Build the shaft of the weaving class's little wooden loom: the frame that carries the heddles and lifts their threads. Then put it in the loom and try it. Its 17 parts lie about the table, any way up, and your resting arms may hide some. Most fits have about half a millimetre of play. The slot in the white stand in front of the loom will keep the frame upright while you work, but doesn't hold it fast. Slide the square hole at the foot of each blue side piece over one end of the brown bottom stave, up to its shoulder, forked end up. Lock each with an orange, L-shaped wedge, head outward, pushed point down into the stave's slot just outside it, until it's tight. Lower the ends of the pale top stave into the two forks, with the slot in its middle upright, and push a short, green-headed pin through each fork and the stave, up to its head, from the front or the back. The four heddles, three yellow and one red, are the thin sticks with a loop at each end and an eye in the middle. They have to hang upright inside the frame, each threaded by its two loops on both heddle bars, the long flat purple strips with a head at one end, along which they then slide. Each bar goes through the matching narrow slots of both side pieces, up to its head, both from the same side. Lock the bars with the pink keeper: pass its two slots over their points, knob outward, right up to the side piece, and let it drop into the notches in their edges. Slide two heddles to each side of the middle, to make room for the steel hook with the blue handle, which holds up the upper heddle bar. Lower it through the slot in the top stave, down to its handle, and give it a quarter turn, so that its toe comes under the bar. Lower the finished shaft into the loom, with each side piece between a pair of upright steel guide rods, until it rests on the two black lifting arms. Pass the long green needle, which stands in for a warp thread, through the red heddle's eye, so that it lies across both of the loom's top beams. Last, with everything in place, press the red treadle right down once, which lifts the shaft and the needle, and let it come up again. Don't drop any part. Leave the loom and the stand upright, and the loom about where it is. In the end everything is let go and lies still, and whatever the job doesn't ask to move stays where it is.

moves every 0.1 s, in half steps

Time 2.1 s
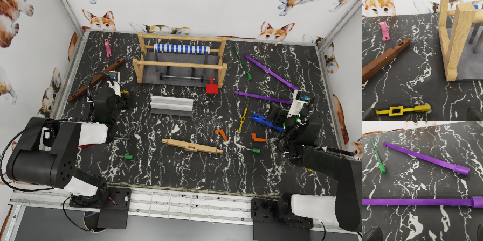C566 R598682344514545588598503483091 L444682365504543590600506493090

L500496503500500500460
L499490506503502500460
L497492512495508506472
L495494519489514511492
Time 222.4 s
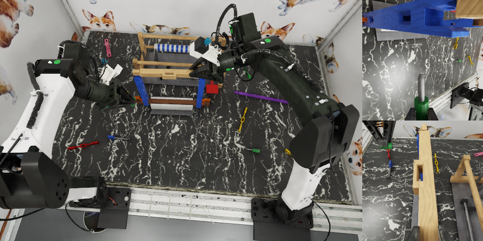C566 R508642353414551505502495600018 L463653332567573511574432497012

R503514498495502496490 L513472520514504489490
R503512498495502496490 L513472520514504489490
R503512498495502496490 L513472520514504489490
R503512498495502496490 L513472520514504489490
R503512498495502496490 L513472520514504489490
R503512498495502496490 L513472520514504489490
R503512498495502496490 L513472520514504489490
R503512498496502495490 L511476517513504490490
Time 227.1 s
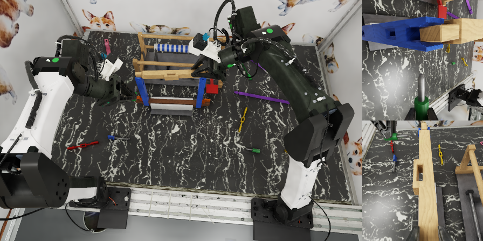C566 R509641352418558501503502600018 L465649335571569515570429492012

R488460501509494515490
R488460501509494515490
R488460501509494515490
R488460501509494515490
R490460503509494515490
R491460502509494515490
R490460500509494515490
R488460501509494515490
R488460501509494515490
R488460501509494515490
R490460500509494515490
R491460502509494515490
R488460501509494515490
R488460501509494515490
R488460501509494515490
R488460501509494515490
R488460501509494515490
R490462500509494515490
R490462500509494515490
R490464500508494514490
R493468501509496511490
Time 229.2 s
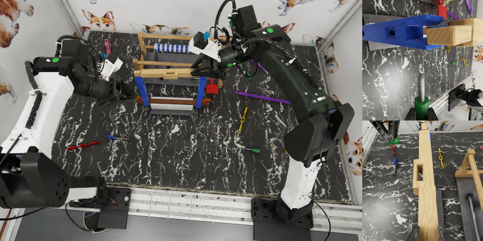C566 R509640352417555500501501600018 L465649335571569515570429492012

R493472501507496509490
R494476499506496508490
R494478499506496508490
R496478498506496508490
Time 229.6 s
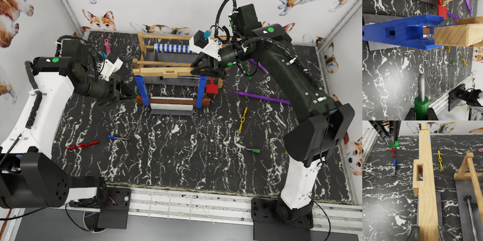C566 R508639352416555501501500600018 L465649335571569515570429492012

R496482498505498506490
R496482498505498506490
R498480497505498506490
R498478494505498506490
R498482497506498508490
R499484498507496509490
R498490501507498509490
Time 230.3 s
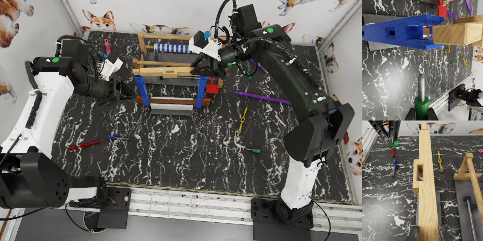C566 R508639353416554501501499600018 L465649335571569515570429492012

R500492500506498508490
R498492501506498508490
R500490497505498506490
R502494496503498508490
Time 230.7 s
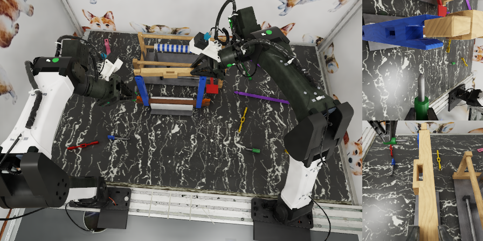C566 R509642353416554501501499600018 L465649335571569515570429492012

R502494493502498506490
R501488494502498506490
R499480496505498506490
R501480494505498506490
R501480494506498505490
R501480494505498506490
R499480496505498506490
R499480496505498506490
R499480496505498506490
R499480496505498506490
R501480494505498506490
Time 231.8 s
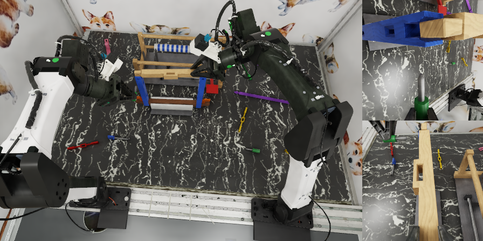C566 R509643353415553501501500600018 L465649335571569515570429492012

R501482494504498505490
R499482493
R499482493
R499482493
R499482493
R499482493
R499482493
R501482494
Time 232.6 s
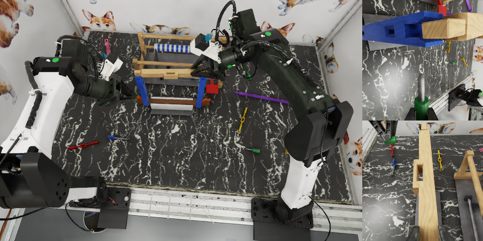C566 R509642353415553500500500600018 L465649335571569515570429492012

R501484494
R499488496
R500492497
R500494497
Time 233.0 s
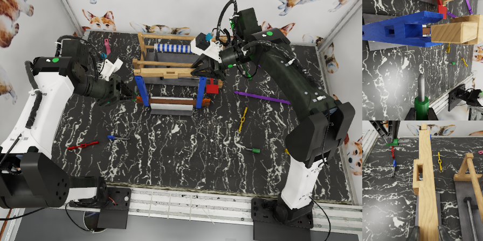C566 R509641353415552501500499600018 L465649335571569515570429492012

R500496497
R500496497
R500494497
R500494497
R500494497
R500494497
R500494497
R499496498
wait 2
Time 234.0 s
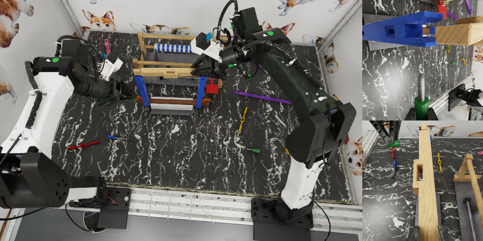C566 R509640353414552501500499600018 L465649335571569515570429492012

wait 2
R500500500
R500498500
R500500500
R498502501498502501490
hold
R500502503
hold
